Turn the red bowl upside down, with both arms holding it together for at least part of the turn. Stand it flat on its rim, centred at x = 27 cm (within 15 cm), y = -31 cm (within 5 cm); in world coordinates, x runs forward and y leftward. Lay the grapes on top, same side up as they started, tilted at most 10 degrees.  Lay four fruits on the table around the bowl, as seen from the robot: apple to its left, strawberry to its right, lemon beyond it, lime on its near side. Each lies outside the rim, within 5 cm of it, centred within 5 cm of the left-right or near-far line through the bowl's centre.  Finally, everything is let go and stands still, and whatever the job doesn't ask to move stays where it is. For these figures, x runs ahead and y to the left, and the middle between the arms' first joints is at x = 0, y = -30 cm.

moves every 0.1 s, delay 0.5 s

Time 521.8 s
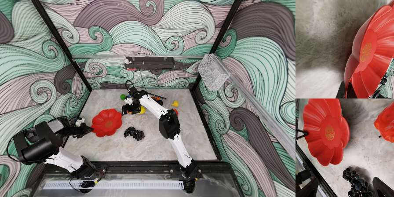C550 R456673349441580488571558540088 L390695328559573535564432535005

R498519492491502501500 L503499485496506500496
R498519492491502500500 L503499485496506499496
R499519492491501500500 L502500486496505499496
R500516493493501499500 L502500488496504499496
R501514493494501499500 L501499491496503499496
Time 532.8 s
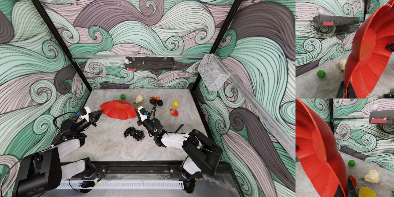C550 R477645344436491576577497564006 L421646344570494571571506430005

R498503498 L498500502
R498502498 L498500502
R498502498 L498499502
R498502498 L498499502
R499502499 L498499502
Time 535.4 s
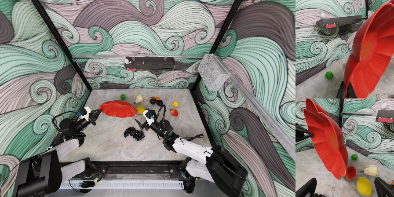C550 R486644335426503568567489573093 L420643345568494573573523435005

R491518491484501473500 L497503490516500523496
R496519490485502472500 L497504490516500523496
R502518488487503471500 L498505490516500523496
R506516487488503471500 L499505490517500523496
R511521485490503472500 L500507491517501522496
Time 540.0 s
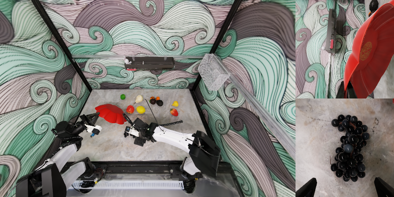C550 R481688315466591525526483595093 L417646339565500576501600499005

R493509506500498503500
R495510505
R495509505
R495509504
R495509504
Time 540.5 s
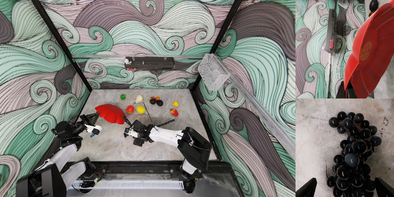C550 R478695317464590526525482595093 L417646339565500576500600499005

R496506504
R497504503
R498501502
R499501502
hold
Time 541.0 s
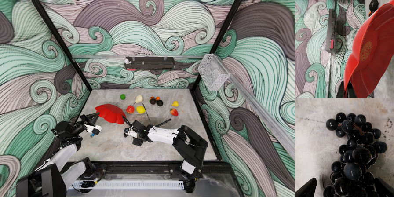C550 R476698318464590526525483595093 L417646339565500576500600499005

hold
hold
hold
hold
hold
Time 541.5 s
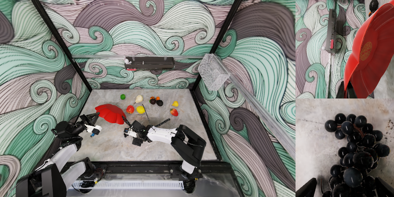C550 R475699319463589526525483595093 L417646339565500576500600499005

hold
hold
R500501500500500499495
R500502500500500499495
R500502500500500500493
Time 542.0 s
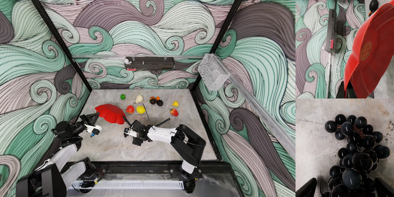C550 R475699319462589525523483596093 L417646339565500576500600499005

R500500500501500500493
R500499500501500500493
R500499499501500500493
R500499499500500500493
R500499498500500500493
R504489499500500500493
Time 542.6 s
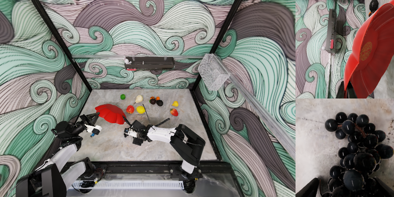C550 R475700319462589525524483596084 L417646339565500576500600499005

R508480500500501499493
R520473504501502499493
R530466510501504500495
R530467514502505501495
R534473513501505501507
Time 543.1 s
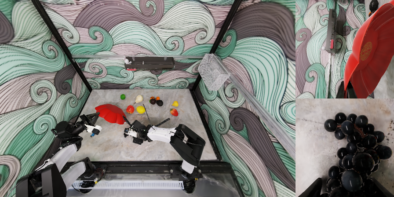C550 R475700319462589525523484596075 L417646339565500576500600499005

R536480510500504500500
R541483511500504500500
R529484508
R528483507501502502500 L507497496500501501496
R530484506501502502500 L514494491500502501496
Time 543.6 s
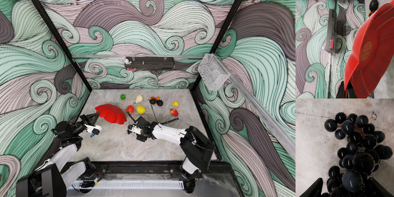C550 R485692323464589528529482594074 L417646339565500576500600499005

R539484507500504502500 L520492487500503500496
R530485506501503502500 L517497491
R529487502501502502500 L521501491497503499496
R531489500500502501500 L525501491496503499496
R540489500500504501500 L533497487496504499496
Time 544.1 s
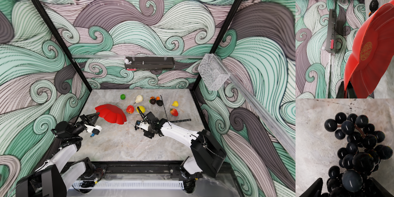C550 R499689327467590529535483592074 L418644337565500576500600501005

R530488501501502501500 L524498491497502499496
R530489498501502502500 L523502495496500499496
R531491497501501502500 L525503499496500499496
R540492497501503502500 L532502498496501499496
R530491497501502501500 L524501499497500500496
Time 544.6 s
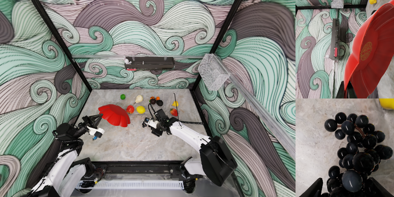C550 R515686330470590532543483589074 L429640331571498570499600504005

R528491496501501501500 L523499502499498500496
R531492496501501502500 L526497505500498500496
R539492496501503502500 L534495505501500500496
R530492496 L526493506
R527492496501500501500 L525487508505498499496
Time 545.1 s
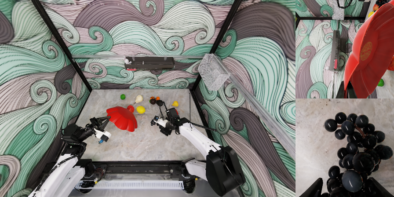C550 R530685330473590535550482584074 L443641326577500564500600500005

R529492496500500502500 L528480508508498498496
R537491497501502502500 L537475506509501497496
R527490497 L529474506510500496496
R511489499502497502500 L529476508510499495496
R498489501502496502500 L533478509510499495496
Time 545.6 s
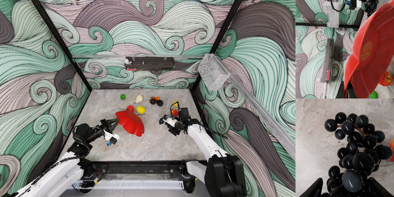C550 R544684330476590536556482581074 L455647326579507561498600492005

R495488503503497502500 L538480509509500495496
R496488504503498502500 L538482510509501494496
R496488504503498502500 L532482512510499493496
R496488504503498502500 L528485512510499493496
R497489504503499502500 L522486509509499494496
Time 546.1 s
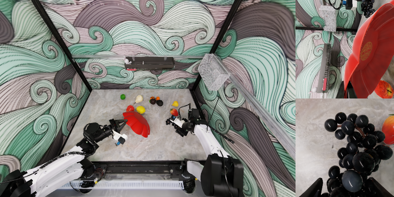C550 R555685328477591536559484579074 L468649326581509558495600491005

R498492503 L517489507507499494496
R498495501 L513492506506499495496
R499498500 L512494506506499496496
L510495505505499497496
L510496504504500497496
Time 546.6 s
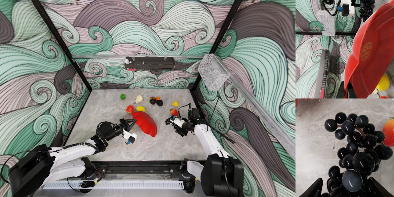C550 R555683329476590537558483580074 L481652328582507556496600494005

L509498504503500498496
L510500504503500498496
L510502503
L509501502
L507500502
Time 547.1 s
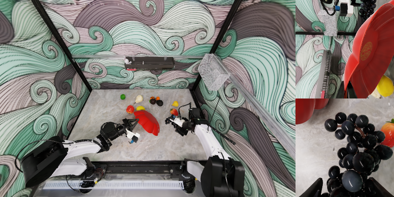C550 R554682329475589538558483580074 L483653330582503557498600497005

L506499501
L506499501
L506499501
L506499501
L505499501
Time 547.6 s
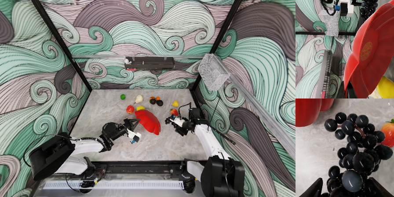C550 R554682329475589538558483580074 L485654331582500557500600499005

L503499500
hold
hold
hold
L496492497499500502540
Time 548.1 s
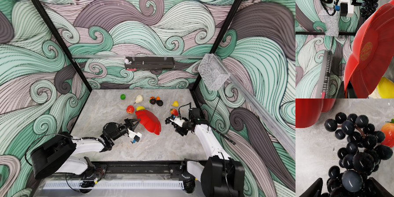C550 R554682329475589538558483580074 L486654331582500557500600499005

L491486494498500504540
L485491490496500507540
L481501488495500509540
L481520488492500512540
L481534488489500514524
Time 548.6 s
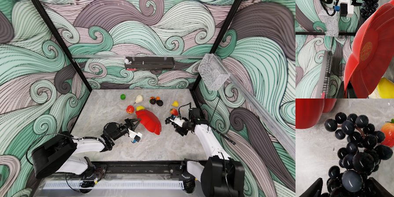C550 R554682329475589538558483580074 L486654331582501557500600499012

L480543488487500516507
L481545488487500516500
L482549489488501515500
L482554489489501515500
L483558489489501515500
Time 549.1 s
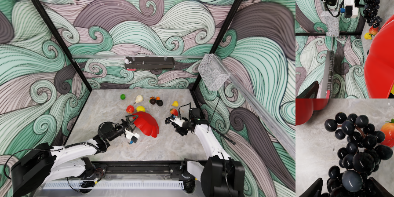C550 R554682329475589538558483580074 L482650327582507557494600497091

L485558489489501514500
L487556491490501513500
L488553492490500512500
L491545494492500510500
L493537496494500508500
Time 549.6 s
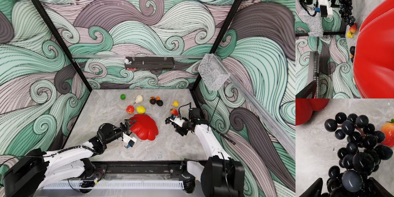C550 R554682329475589538558483580074 L476664324578527556477596485093

L494528498497500506500
L495522498498500504500
L492513496
L489506494
L484503490
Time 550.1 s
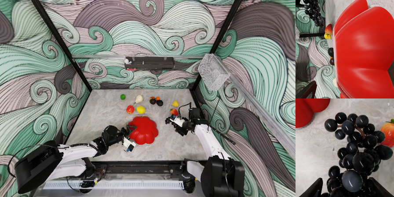C550 R554682329475589538558483580074 L474684321573546551462589473093

L480501488
L477499486
L476500483
L477499482496500501500
L478497481493498502500
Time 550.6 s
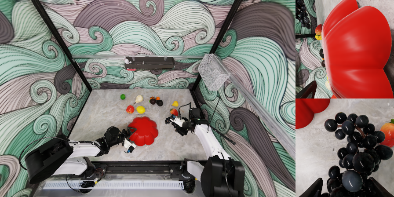C550 R554682329475589538558483580074 L472690320571550550458586472093

L481487484488494503500
L482482485482489504500
L481471491477484505500
L478466493473480506500
L470471493470477507500
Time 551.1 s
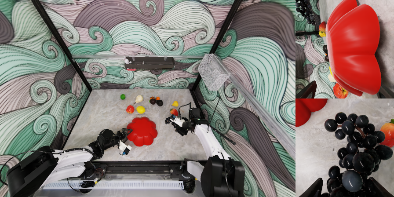C550 R554682329475589538558483580074 L465684317571545553462589475093

L465477491468476507500
L469499488474482507500
L475515487480488507500
L481528488485493507500
L486523490489495506500
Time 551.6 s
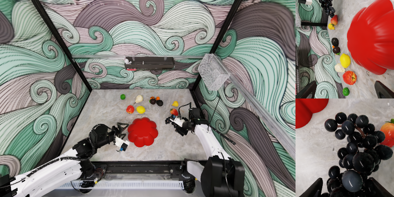C550 R554682329475589538558483580074 L462660318564549558471586459093

L490515493493497503500
L492512495494497502500
L494508496496498501500
L496506497
L497503499
